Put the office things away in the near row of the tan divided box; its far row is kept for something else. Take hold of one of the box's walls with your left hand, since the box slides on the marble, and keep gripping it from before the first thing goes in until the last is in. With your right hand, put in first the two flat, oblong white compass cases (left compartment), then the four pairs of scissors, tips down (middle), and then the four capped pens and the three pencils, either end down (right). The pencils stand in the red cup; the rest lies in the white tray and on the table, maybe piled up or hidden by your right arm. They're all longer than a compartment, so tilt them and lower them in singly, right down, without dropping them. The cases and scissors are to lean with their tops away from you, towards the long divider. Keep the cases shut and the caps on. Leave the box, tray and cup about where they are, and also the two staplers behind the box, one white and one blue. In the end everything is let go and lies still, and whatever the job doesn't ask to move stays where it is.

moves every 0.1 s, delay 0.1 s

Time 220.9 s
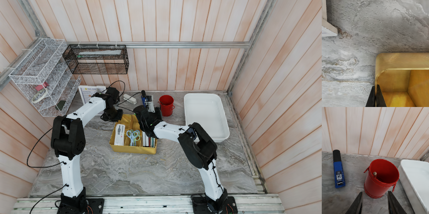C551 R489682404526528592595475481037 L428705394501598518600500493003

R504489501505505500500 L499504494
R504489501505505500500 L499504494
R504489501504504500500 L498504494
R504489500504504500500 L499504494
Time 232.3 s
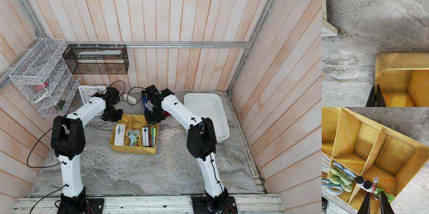C551 R480690377468595503590530533016 L428705394501598518600500493003

R509467504507509496506 L499504494
R506471490511512492531 L499504494
R505471474513514490528 L499504494
R502471468512511491516 L499504494
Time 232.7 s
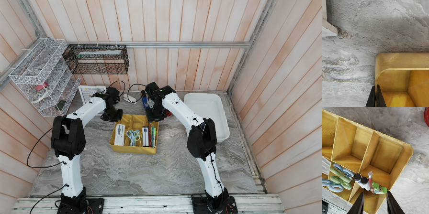C551 R483686377474596509594523527041 L428705394501598518600500493003

R499467466513509493512 L499504494
R503470472513509494511 L499504494
R507478472511510493506 L498504494
R506482480509508495500 L498504494
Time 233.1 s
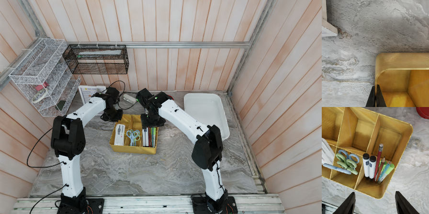C551 R481679365483597519596512524059 L428705394501598518600500493003

R504481483509507496500 L499504494
R505482486508506496500 L499504494
R505482484507505495500 L499504494
R505482483507504496500 L499504494
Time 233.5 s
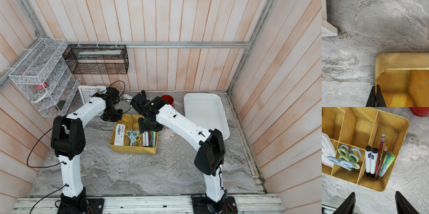C551 R479676360488596526597507522060 L428705394501598518600500493003

R506482486506504497500 L499504494
R507482491506504498500 L499504494
R507483492505504498500 L499504494
R505483492506503498500 L499504494
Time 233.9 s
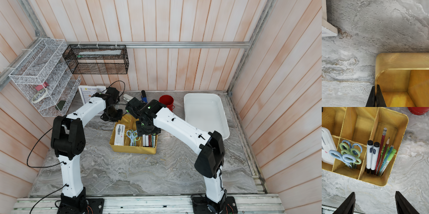C551 R479675356491595528598503521060 L428705394501598518600500493003

R503482491506503498500 L499504494
R502480491506502499500 L499504494
R503480494506502500500 L499504494
R504482497505503500500 L499504494
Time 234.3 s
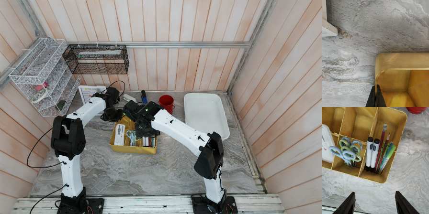C551 R478674353494595530598500520060 L428705394501598518600500493003

R505484498505503500500 L499504494
R505484499505502501500 L499504494
R504485499504502501500 L499504494
R504486498504501501500 L499504494
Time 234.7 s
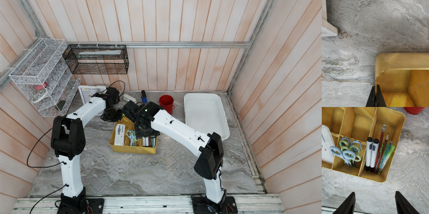C551 R478674353495595531598499519060 L428705394501598518600500493003

R504486498504501501500 L499504494
R504486499504501501500 L498504494
R504486499504501501500 L499504494
R504486499504501501500 L499504494
R504486499504501501500 L499504494
R504486499504501501500 L498504494
R503487498503501501500 L499504494
R502489498503501501500 L499504494
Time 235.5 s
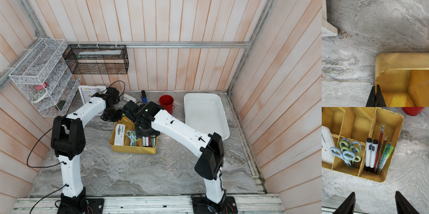C551 R479672353495594533598499519060 L428705394501598518600500493003

R501493499 L499504494
R501497500 L499504494
L499504494
L499504494
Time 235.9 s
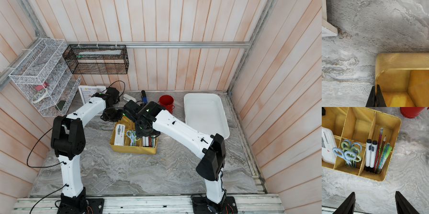C551 R479670353495594534598499519060 L428705394501598518600500493003

L499504494
L499504494497500501522
L499504494497500501522
L499503494498501501516
L499496496
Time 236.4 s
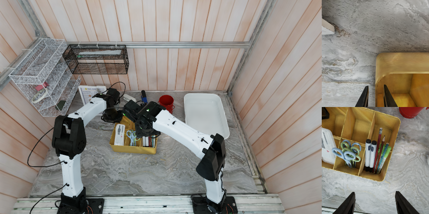C551 R479670353495594535598499518060 L428708394500599516600501493023

L500490498
L501489500
L500479496500500500500
L498469493498500501500
L499454497500500500500
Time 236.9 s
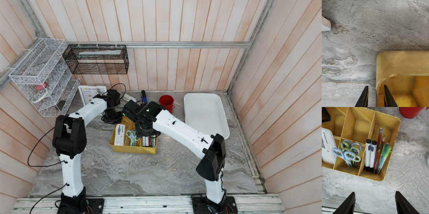C551 R479670353495594535598499518060 L428708392500599514600501493023

L501442502504501500500
L501436500509500499518
L501432495513500499518
L500429485516500499529
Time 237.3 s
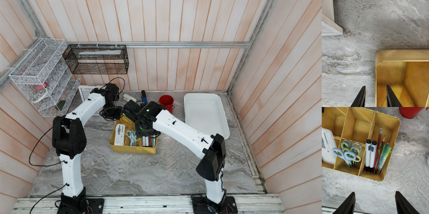C551 R479670353495594535598499518060 L428698394500599516600501493036

L500424481520500499519
L501435480518500499510
L502447486516500498500
L501465495511500498500
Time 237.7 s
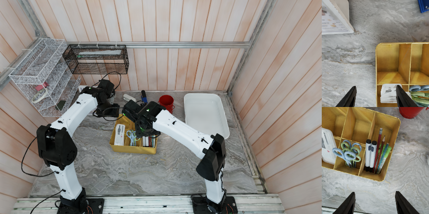C551 R479670353495594535598499518060 L428682388501596528600501492059

L501477498508499499500
L501480499507500499500
L501480499507500499500
L501478500507500499500
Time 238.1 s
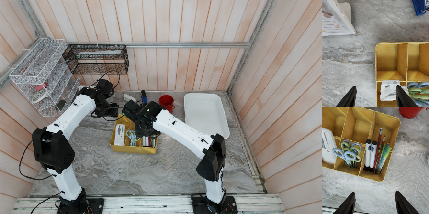C551 R479670353495594535598499518060 L428680387501595530600501492059

L502477500507500499500
L502477500507500499500
L502477500507500499500
L502477500507500499500
L502477500507500499500
L501478500507500499500
L501481501506500499500
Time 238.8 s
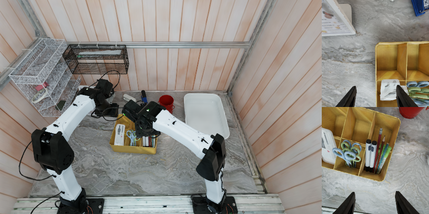C551 R479670353495594535598499518060 L428678387501595532600502492059

L500489502504499499500
L500496502
L501497502
L501497502
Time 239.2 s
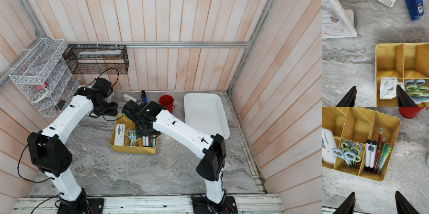C551 R479670353495594535598499518060 L428675387502594535600501492059

L501497502
L500498502
L501497502
L501497502
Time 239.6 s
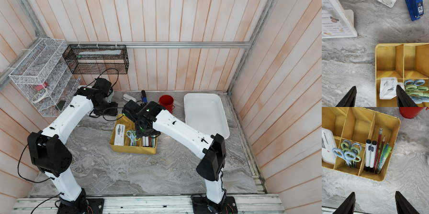C551 R479670353495594535598499518060 L428675387502594535600501492059

L500497502
L500497502
L501497502
L501497502
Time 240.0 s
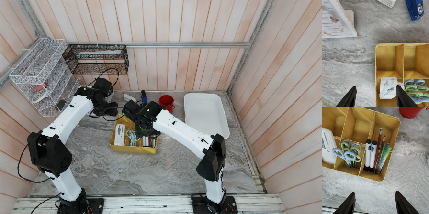C551 R479670353495594535598499518060 L428675387502594535600501492059

L500497502
L500497502
L501497502
L501498502
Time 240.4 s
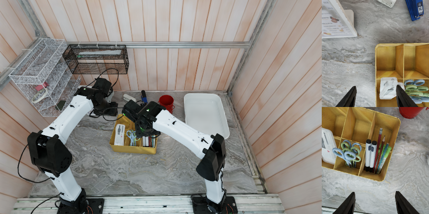C551 R479670353495594535598499518060 L428675387502594535600501493059

L501497502
L500497502
L500497502
L501497502
L500497502
L501497502
L500497502
done
